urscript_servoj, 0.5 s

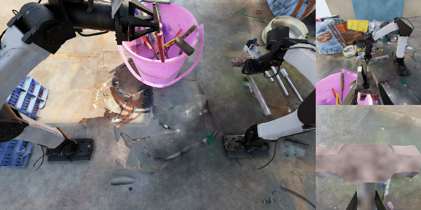R joints -8 89 64 -49 -6 -18, 328 -429 104, 27 6 -96, 18 -98 -1, 21. L joints -44 92 107 -30 41 18, 241 10 462, 7 -98 -19, -99 -4 -15, 30. Camera -88 8 745, 36 -1 -93, -2 -100 0
servoj([-0.1359, 1.5568, 1.1163, -0.8616, -0.0965, -0.3060]) # right
rq_move(197) # right
servoj([-0.7708, 1.6022, 1.8750, -0.5201, 0.7167, 0.3130]) # left
rq_move(175) # left

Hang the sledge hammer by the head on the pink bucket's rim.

servoj([-0.1346, 1.5549, 1.1159, -0.8400, -0.0961, -0.3061]) # right
rq_move(255) # right
servoj([-0.7679, 1.6373, 1.8218, -0.5213, 0.7170, 0.3139]) # left
rq_move(255) # left
